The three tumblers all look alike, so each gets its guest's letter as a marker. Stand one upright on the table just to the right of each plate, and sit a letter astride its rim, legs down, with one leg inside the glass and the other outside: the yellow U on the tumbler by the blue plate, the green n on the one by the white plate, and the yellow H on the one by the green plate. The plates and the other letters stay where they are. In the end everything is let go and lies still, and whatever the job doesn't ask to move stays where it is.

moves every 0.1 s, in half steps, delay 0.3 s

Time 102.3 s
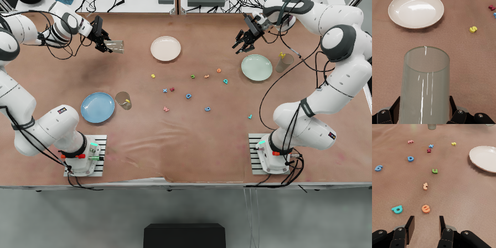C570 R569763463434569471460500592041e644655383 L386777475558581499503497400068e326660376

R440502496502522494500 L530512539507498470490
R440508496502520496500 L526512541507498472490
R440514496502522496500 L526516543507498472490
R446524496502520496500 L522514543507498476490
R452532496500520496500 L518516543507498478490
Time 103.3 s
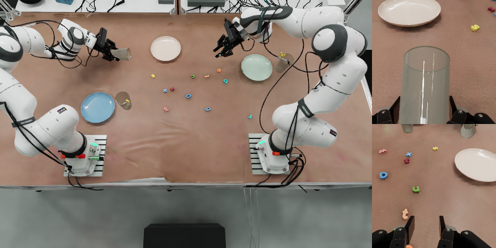C570 R542769460431571483476500597041e635654385 L392794474571571498500497400068e318677383

R506510510500510500500 L507494536506496488521
R506508510500508500500 L507494536506496488521
R506508508500508500500 L507494536506498488513
R506510506500506498500 L509492532504498488500
R504508502 L509490524504498490500
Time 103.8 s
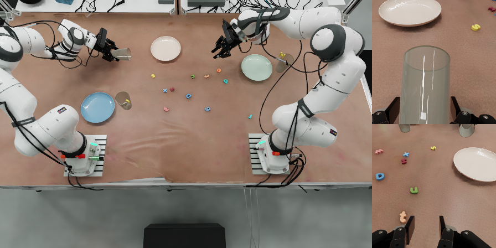C570 R540770460431570484478500597041e634655386 L392795475571571498500497400082e317678383

R502504500 L512488512502500492500
L508488502
L504490496
R504496500 L498492492
R506496500 L496494492
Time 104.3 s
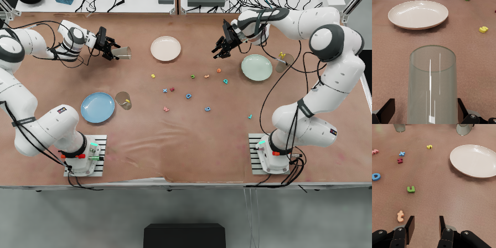C570 R540772461430571486481501598041e633655386 L393795480574567502502501400089e316682384

R506496500 L496492492498500510500
R504496500 L498490492497500520500
R502494498 L500484492499500536500
R502496498 L502480492498500550500
R500498496 L498482490497500564500
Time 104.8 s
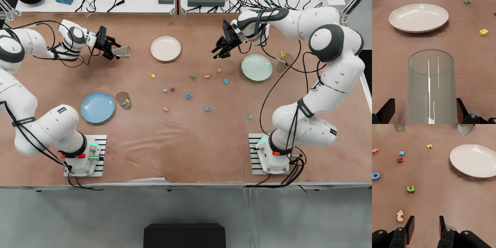C570 R541772461431571486481500598041e633655386 L394794480575566502501501400089e317681385

R500500494 L492482490499498572500
R500502494 L486484489501498576500
R500502494 L482482491503498574500
L478484495505498572500
L476484497505496568500
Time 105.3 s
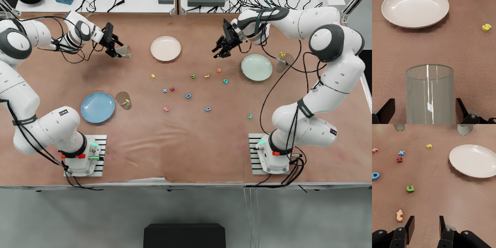C570 R541771461431571487481499598041e633654385 L397791480558581498500498400089e329671386

L476486497505496566500
L476486497505498566500
L478486503505498566500
L482484509505498566500
L485484515505498564500
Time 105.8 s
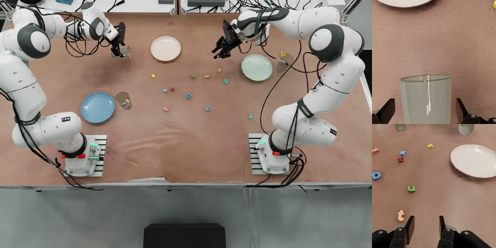C570 R541772461431571486481500598041e633654385 L398790478523597498500498400089e350661386

L487486520508498562500
L487488524508498562500
L489496528510498562500
L493506532510498562500
L495512536510500560500
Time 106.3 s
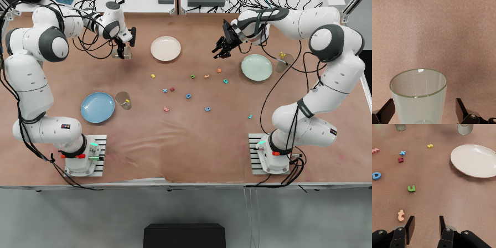C570 R541771461431571486481500598041e633654385 L398790475487599496500496400089e367660385

L496510540510500546500
L496510542512500543500
L492506542512500543500
L488498542512500539500
L494498540512500539500
